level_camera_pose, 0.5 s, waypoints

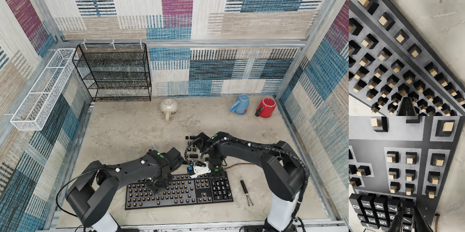R 155 866 341, 2 99 -17, -7 17 98, 14. L -72 870 298, -2 100 -2, 66 3 75, 0. Camera 899, -1 78 63, 100 2 0
R539716335502599483493517598014 L482718324498600498566503575000

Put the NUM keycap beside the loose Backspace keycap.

R538703336502598482493518598000 L483722325500600499566501575000
